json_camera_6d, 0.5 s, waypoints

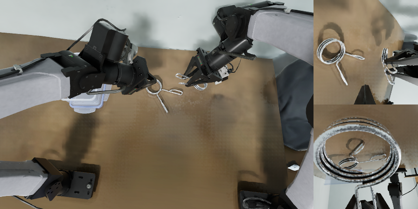R 101 -78 536, -65 47 60, 22 87 -44, 26. L -12 -75 510, 68 1 74, 68 -41 -61, 0. Camera 565, -5 -39 -92
{"right": {"position": [0.101, -0.078, 0.536], "rotation": [0.726, 0.152, 0.671, 0.225, 0.869, -0.440], "gripper": 0.026}, "left": {"position": [-0.012, -0.075, 0.510], "rotation": [-0.290, -0.913, 0.286, 0.676, -0.407, -0.615], "gripper": 0.000}}

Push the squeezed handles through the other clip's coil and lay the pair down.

{"right": {"position": [0.123, -0.077, 0.529], "rotation": [0.714, 0.149, 0.684, 0.238, 0.867, -0.438], "gripper": 0.000}, "left": {"position": [-0.014, -0.081, 0.516], "rotation": [-0.344, -0.886, 0.311, 0.763, -0.457, -0.457], "gripper": 0.058}}
